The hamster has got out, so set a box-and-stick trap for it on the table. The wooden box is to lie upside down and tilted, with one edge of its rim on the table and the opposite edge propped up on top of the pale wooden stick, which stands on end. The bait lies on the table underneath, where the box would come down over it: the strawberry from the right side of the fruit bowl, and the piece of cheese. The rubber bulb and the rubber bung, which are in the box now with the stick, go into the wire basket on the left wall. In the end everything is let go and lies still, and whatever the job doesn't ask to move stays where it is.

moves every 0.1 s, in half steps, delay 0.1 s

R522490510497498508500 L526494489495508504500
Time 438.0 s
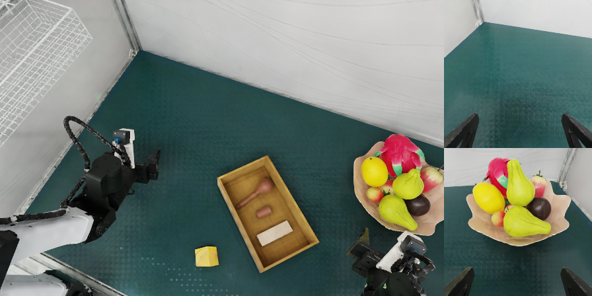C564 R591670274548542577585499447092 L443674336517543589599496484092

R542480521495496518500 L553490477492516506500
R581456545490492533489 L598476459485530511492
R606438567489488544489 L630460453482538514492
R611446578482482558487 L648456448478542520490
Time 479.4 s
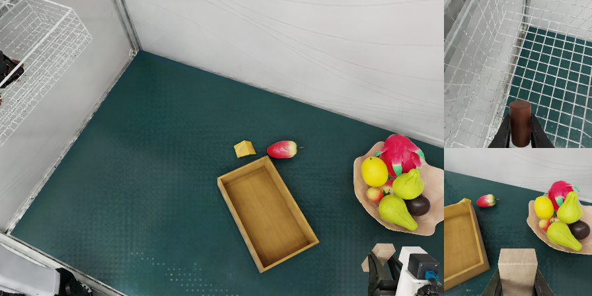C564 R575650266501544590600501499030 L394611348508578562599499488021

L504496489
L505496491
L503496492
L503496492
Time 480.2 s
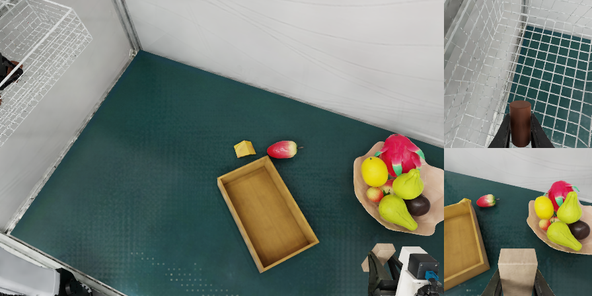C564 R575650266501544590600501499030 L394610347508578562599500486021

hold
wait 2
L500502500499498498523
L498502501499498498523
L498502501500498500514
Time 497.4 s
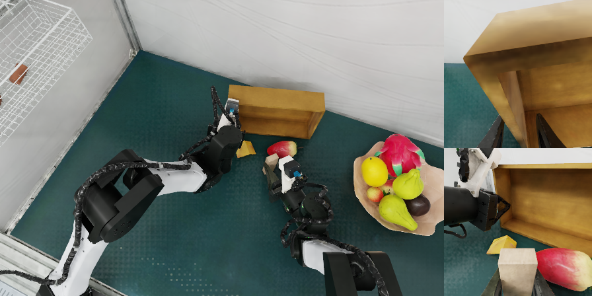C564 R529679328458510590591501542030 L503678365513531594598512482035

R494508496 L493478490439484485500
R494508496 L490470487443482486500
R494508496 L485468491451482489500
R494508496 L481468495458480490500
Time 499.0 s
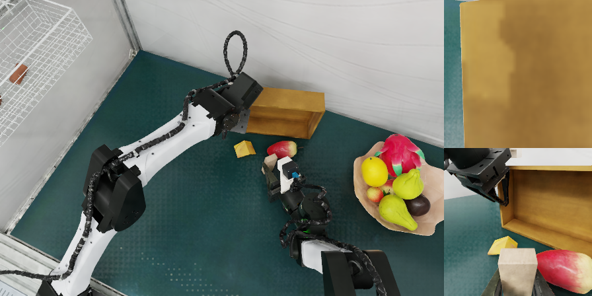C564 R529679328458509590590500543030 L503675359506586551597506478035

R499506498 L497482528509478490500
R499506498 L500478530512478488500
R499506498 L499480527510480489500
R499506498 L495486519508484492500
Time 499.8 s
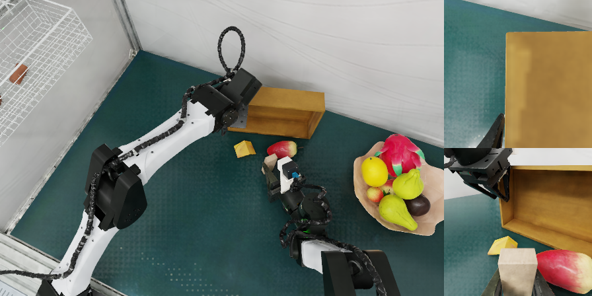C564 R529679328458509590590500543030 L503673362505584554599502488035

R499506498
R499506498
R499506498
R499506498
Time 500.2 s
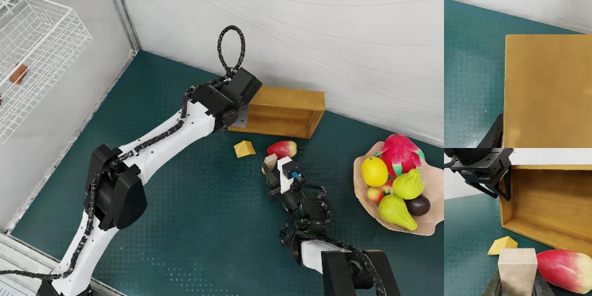C564 R529679328458509590590500543030 L503673362506583555599501488035

R499506498
R499506498 L498502496
R499506498 L498502496
R499506498 L498502496
R499506498
R499506498 L499496498
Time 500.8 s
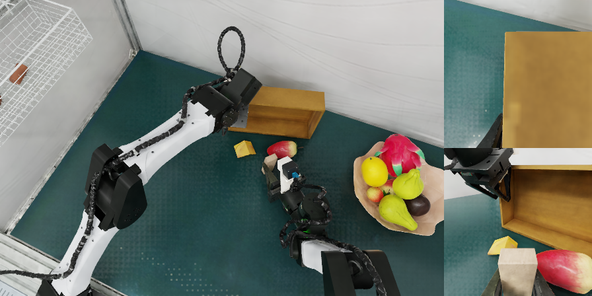C564 R529679328458509590590500543030 L503673362506583555599501488035

R499504498
R499506498
R499506498 L499496498
R499504498 L499496498
R499506498 L502494499
R499504498 L503492501
R499504498 L503490501
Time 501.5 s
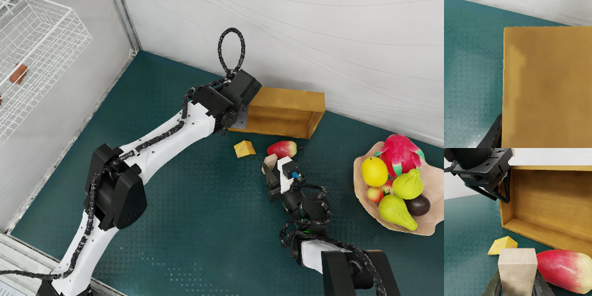C564 R529680328458509590590500543030 L502674362505584555599502488035

R499504498 L503490501
R499504498 L503490501502500499464
R499504498 L503490501502500499464
R499504498 L503490501502500499487
R500504500 L500492500500500500494
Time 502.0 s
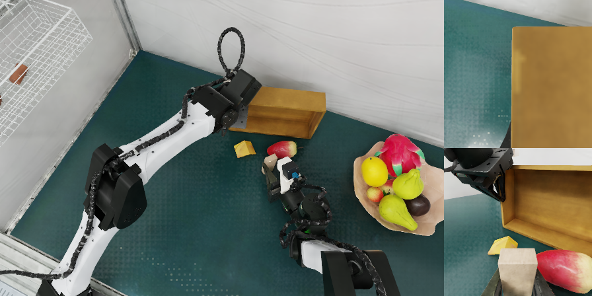C564 R528679328458509590590500543030 L503674362506584555599501488006

R500504500 L500494500501500502494
R502504499 L500494500501500502494
R500504500 L497496493512500501495
R500504500 L496498486523500498495
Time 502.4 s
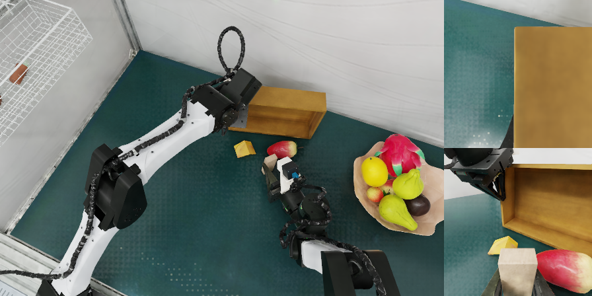C564 R528679328458509590590500543030 L503673362506584555599501488006

R500504500 L490498478540500496495
R500504500 L492492473553502496495
R500504500 L497496473562502497495
R500504500 L502498475566502495495
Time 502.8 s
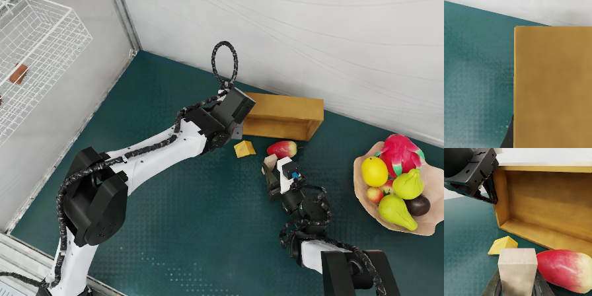C564 R528680328458509590590500543030 L500674357508574567599500488006

R500504500 L503502477566500495495
R500504500 L502504475566500497495
R502504499 L502508475564500496495
R500504500 L497510473562500497495
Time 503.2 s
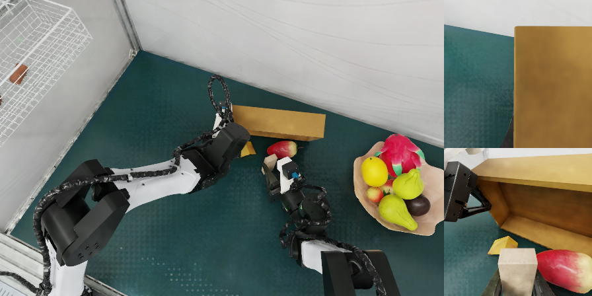C564 R528680328458509590590500543030 L500675351511550586599499487006

R500504500 L497510477556500497495
R500504500 L496514482549498498495
R500504500 L495514485540498497495
R502504499 L494512485536498497495
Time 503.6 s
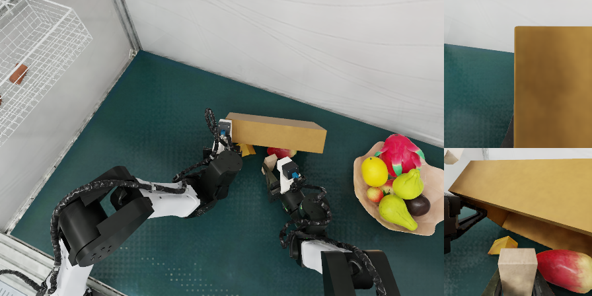C564 R528680328458509590590500543030 L501677348513527595599501486006

R500504500 L490512487530498498495
R500504500 L490512487526498499495
L487510486520498500495
R500504500 L487510486517498499495
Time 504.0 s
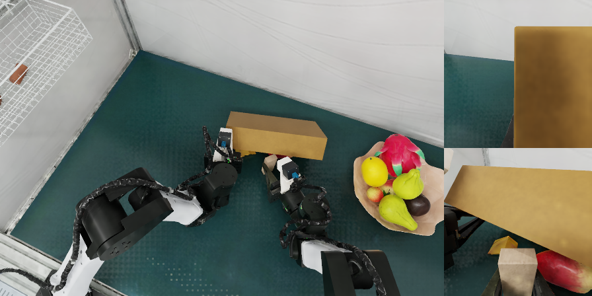C564 R528680328458509590590500543030 L501678347513514598599502486006

R500504500 L487512486514498498495
R500504500 L488514488514498496495
R500504500 L486514489510498498495
R500504500 L487512490507500497495
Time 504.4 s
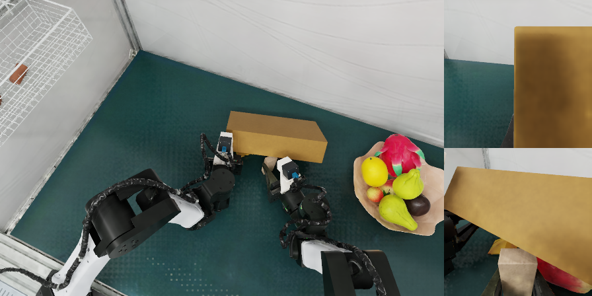C564 R528680328458509590590500543030 L501678346513509599599503487006

R500504500 L487512490
R500504500 L488512492
R502504499 L490514491
R502504499 L492512492
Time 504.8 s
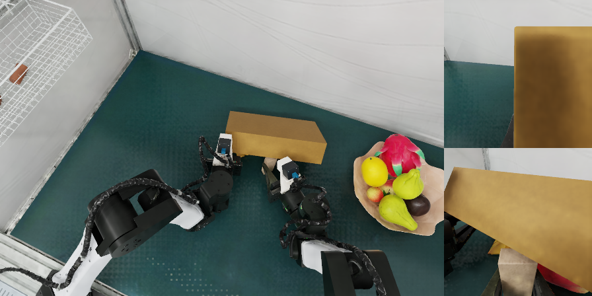C564 R528680328458509590590500543030 L500678345513507599599503487006

R500504500 L496508495
R500504500 L497504497
R500504500 L500502500
R500504500
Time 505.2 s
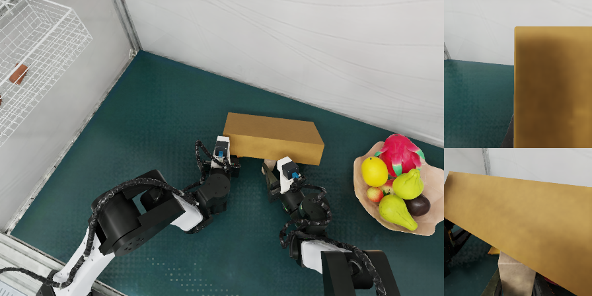C564 R528680328458509590590500543030 L499679345513505599599502487006

R500504500
R500504500
R500504500
R500504500
R500504500
R500504500
R500504500 L502502499498500501527
R502504499 L502502499498500501527
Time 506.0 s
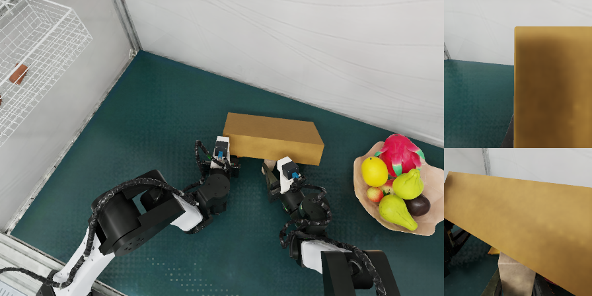C564 R528680328458509590590500543030 L499679345513505599599502487010

R500504500 L500502500500500500519
R500504500
R500504500
hold
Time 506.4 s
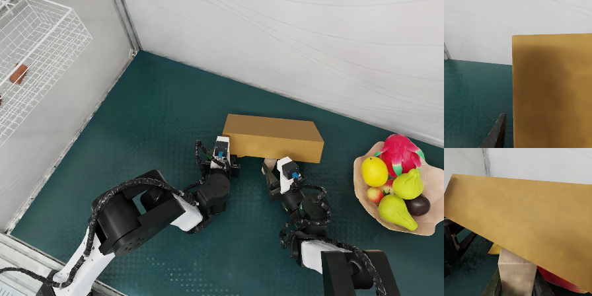C564 R528680328458509590590500543030 L499679345513505599599502487032

R500504500498500501525
R500504500498500501525
R502488504504502500515
R509450516520504500500
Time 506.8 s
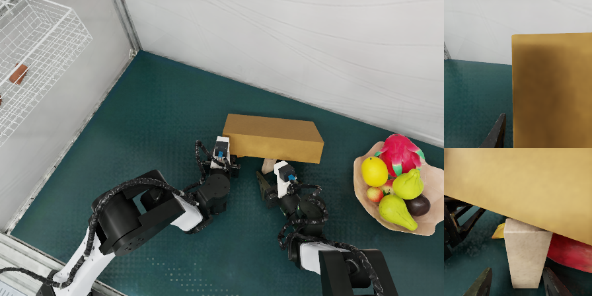C564 R527688325456519588590504544054 L499680345513506599599502487032

R511436519524504500500
R511438519524504500500
R518438505524504500500 L500500485
R522442490522504501500 L498500470
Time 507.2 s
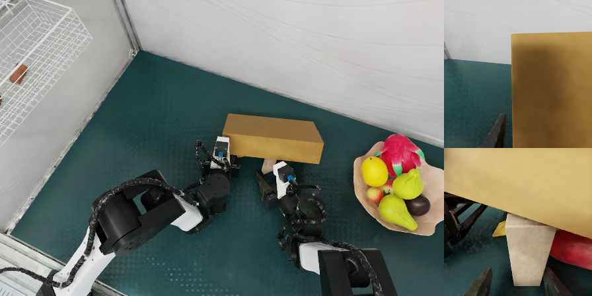C564 R527687326456517588590504544054 L499680345513506599599502487032

R528452464515502500500 L493500444498500501500
R538458442511502500500 L488500424495500502500
R546442427499500494500 L485476411481498502500
R548426420491498489500 L484442409470494496500
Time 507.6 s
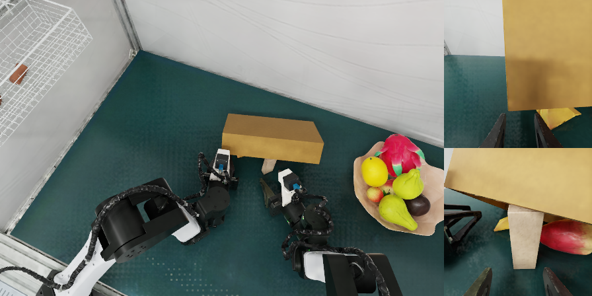C564 R531686319458517589590504542054 L499684335515510598599506485032

R535424430487498486500 L486430428469492494500
R523444444484496488500 L482452445469492498500
R510492463483496492500 L472508466474492509500
R502528471481496495500 L467542480479492518500
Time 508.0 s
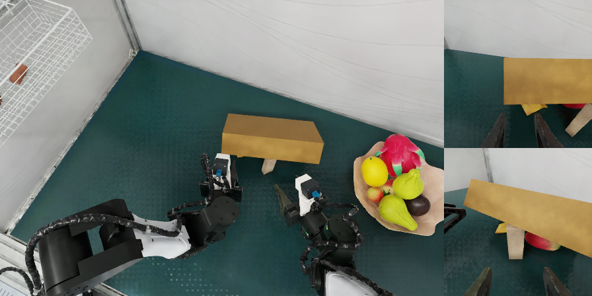C564 R537672311459521589591499542054 L501670324517519597598496483032

R501536478484496498500 L471538489486492517500
R503524483490498498500 L477522493492494512500
R503512488 L479512496495494509500
R503508488 L481506497498494505500
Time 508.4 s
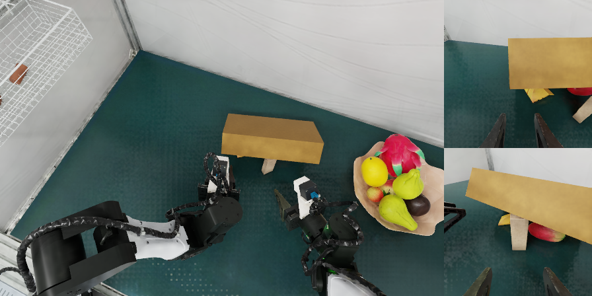C564 R537675309459527587590501543054 L499674323515526595599500485032

R502506490 L483502497498496505500
R500498496 L490496498
R500492500 L496492500
R500492500 L500488500
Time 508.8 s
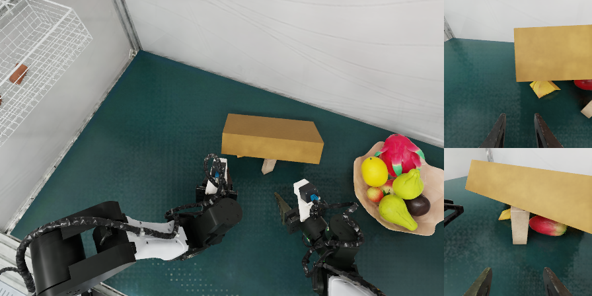C564 R537677307459529586590501543054 L497676322512528595599504487032

R500492500 L501490502
R501492502 L500496500
R501494502 L502498499
R501496502
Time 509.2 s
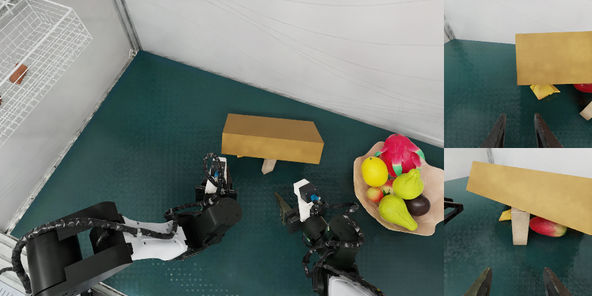C564 R537676307458528586590501543054 L496675322512528595599503487032

hold
hold
hold
hold
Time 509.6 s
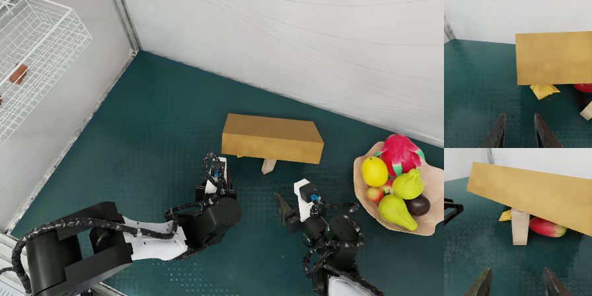C564 R537676307458528586590501543054 L496675322512528595599503487032

hold
hold
hold
hold
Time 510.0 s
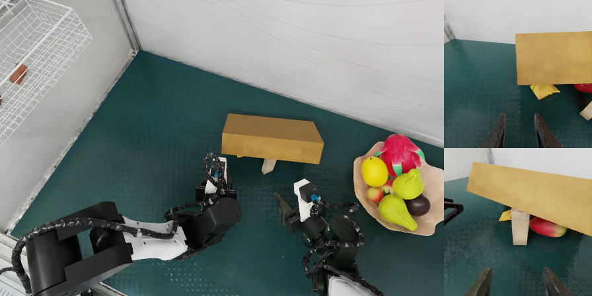C564 R537676307458528586590501543054 L496675322512528595599503487032

hold
hold
hold
hold
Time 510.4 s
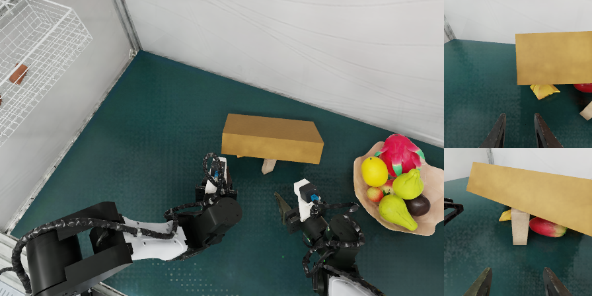C564 R537676307458528586590501543054 L496675322512528595599503487032

done
